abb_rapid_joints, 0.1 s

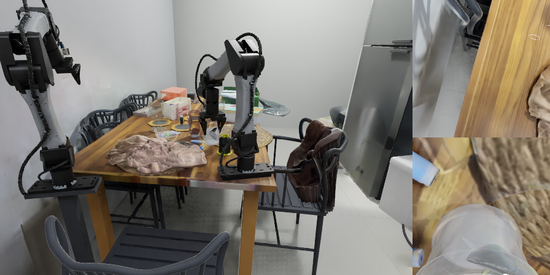R joints 17 91 62 -60 0 5, 257 -230 79, 0 0 -100, 20 -98 0, 68. L joints 12 76 98 -85 6 10, 271 347 314, 46 -1 -89, 0 -100 2, 93. Camera -727 -57 451, 92 -14 -37, -15 -99 0
T_ROB_R: MoveAbsJ [17.1,91.2,61.6,-60.3,-0.2,5.3], vmax, fine, tool0;
T_ROB_R: g_MoveTo 67.8;
T_ROB_L: MoveAbsJ [11.7,76.4,97.7,-84.5,6.3,10.2], vmax, fine, tool0;
T_ROB_L: g_MoveTo 93.2;

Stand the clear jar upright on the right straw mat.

T_ROB_R: MoveAbsJ [10.3,91.5,63.6,-60.2,-0.6,-0.4], vmax, fine, tool0;
T_ROB_R: g_MoveTo 65.8;
